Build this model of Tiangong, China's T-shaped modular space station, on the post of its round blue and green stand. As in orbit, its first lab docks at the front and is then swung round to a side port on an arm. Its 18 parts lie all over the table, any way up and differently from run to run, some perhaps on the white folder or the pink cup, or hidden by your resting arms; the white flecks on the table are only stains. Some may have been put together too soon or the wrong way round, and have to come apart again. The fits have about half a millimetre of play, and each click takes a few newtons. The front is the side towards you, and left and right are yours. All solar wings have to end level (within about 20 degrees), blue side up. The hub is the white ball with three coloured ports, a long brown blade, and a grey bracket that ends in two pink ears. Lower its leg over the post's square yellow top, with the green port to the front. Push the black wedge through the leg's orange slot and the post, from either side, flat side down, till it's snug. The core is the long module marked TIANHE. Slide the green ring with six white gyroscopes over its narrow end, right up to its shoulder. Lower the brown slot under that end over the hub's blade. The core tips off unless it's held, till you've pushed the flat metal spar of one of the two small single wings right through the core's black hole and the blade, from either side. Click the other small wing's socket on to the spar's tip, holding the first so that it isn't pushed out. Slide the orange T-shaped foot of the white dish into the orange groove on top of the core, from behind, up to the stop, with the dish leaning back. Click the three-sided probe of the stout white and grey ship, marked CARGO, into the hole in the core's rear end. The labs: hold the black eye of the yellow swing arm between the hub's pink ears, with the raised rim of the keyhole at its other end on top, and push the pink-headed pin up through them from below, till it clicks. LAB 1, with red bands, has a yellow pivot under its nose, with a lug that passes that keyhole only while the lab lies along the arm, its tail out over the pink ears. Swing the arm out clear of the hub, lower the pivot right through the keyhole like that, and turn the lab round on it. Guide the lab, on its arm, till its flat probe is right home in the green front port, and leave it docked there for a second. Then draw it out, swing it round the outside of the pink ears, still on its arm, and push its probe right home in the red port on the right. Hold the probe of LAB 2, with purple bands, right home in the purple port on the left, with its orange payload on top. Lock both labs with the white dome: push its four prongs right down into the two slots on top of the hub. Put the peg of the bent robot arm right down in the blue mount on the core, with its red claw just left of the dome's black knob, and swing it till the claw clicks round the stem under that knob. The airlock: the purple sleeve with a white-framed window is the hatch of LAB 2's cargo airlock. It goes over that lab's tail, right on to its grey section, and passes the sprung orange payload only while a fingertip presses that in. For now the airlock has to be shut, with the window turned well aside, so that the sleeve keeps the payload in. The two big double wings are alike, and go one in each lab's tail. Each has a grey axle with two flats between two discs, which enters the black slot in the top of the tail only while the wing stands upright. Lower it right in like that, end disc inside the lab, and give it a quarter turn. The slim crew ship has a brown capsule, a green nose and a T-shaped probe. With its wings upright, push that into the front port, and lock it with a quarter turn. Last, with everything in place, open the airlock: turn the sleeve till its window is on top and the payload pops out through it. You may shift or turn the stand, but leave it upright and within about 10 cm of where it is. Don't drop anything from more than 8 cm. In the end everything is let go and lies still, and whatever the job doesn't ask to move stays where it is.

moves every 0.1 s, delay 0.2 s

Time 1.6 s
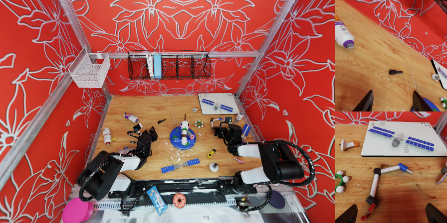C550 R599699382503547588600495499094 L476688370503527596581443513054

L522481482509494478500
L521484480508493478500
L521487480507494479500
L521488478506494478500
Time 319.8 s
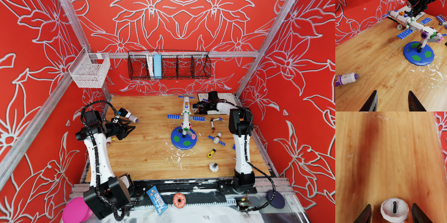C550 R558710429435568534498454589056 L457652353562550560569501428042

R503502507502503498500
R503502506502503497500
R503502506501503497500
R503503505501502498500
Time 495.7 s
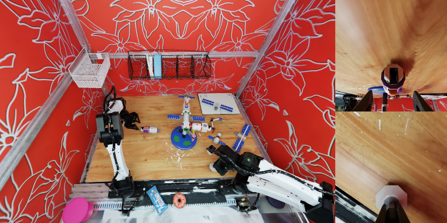C550 R574704318477593528578500563016 L454701383551586498507498600055

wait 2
L503506500499502500500
L507510501498504500500
L510517501498505500500
L512522501497505501500
L511522501497504501500
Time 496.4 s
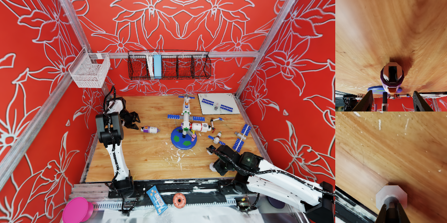C550 R574704318477593528578500563016 L454701384551586499508497600055

L511525499496503500500
L509526498496502500500
L509526497496501500500
L508523497495501500500
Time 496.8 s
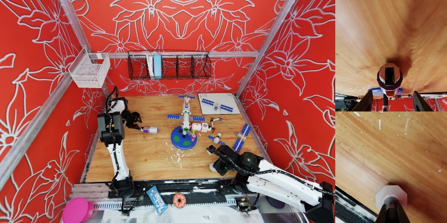C550 R574704318477593528578500563016 L456703385551586498511495599055

L509522497495501500500
L509522498495501500500
L509523497495500500500
L510524496495500500500
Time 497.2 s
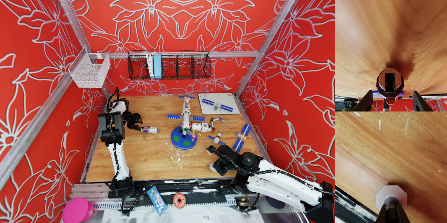C550 R574704318477593528578500563016 L458705385551586498512495599055

L508522495495500500500
L506519497495500500500
L505516497495499500500
L505515497495499500500
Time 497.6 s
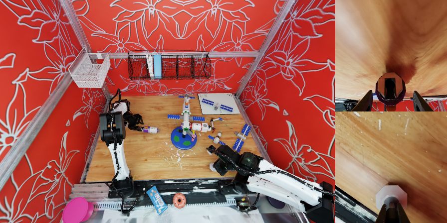C550 R574704318477593528578500563016 L459708384551586498513495599055

L505515496495499500500
L505515496494500500500
L505513496495500500500
L503509497496500500500
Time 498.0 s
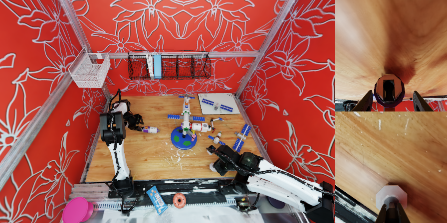C550 R574704318477593528578500563016 L459709385551586498512495599055

L501502499
hold
L499498500
hold
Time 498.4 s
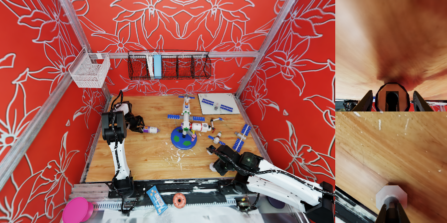C550 R574704318477593528578500563016 L460712384551586494512499599055

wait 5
L499498501
hold
L499499502
L499499502
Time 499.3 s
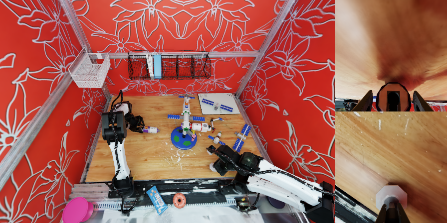C550 R574704318477593528578500563016 L460712383551586494512500599055

L499499502
hold
hold
L500500500501500500460
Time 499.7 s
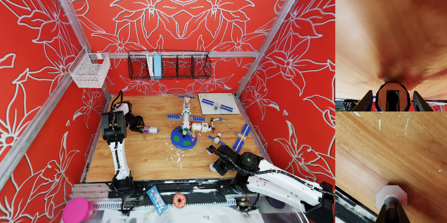C550 R574704318477593528578500563016 L460712383551586494512500599055

L500500500501500500460
L500500500500500500463
L500500500501500500468
L500500500501500500468
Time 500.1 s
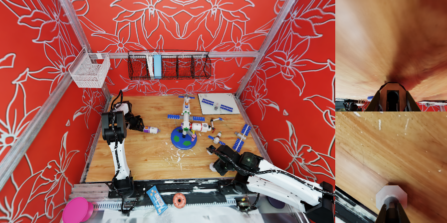C550 R574704318477593528578500563016 L460711384551586494512500599033

L501500500501500500468
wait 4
R500492500 L500491499
R499483500 L500483498
R497467503 L504466492
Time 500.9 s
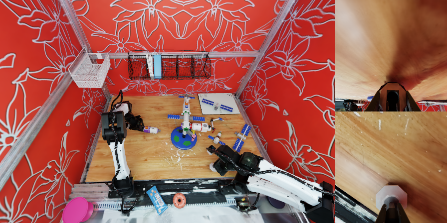C550 R574704318477593528578500563016 L460711384551586494512499599033

R496458505 L508450487
R492450509 L519436478499499499490
R490448512497499497490 L528429472
R486447517497499496490 L541433470497498498490
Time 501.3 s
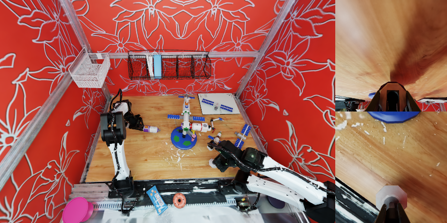C550 R571692321474592530578501562016 L461705382550586495512498599033

R484448520497499496490 L549439470495497497490
R485457519497499497490 L549455478495497497490
R488465517497499497490 L546467488496496496490
R491472514497499497490 L543474496497495495490
